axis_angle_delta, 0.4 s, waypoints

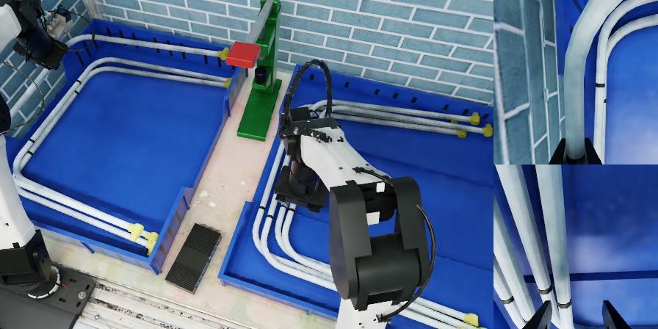R 304 -155 56, -4 -1 -100, -6 -100 1, 44. L 477 533 132, 31 30 -90, -1 -95 -32, 13. Camera -63 -160 800, 50 17 -85, 29 -96 -1

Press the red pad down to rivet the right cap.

right position: 0.4 0.2 0.5; rotation: 0.45 -0.89 -0.10 1.3
left gripper: 0.0
